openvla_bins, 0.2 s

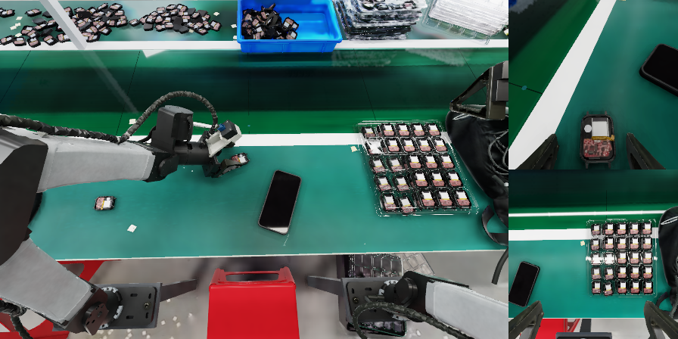R 348 -95 320, -3 -6 100, 100 1 3, 93. L -55 -40 597, 76 -2 65, 34 86 -38, 64. Camera 562, 1 -41 -91

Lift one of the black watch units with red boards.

128 128 128 128 128 128 255 128 130 131 128 128 128 173
